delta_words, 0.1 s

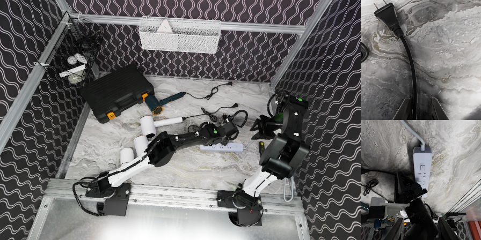R 350 815 411, -45 89 2, -6 0 -100, 42. L 243 974 485, 34 81 48, 82 -1 -57, 27. Camera 988, 1 86 51, 100 -1 0

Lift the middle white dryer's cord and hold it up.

R right 0 tipaway 0 L left 1 down 7 away 6 tipaway 0 close 4
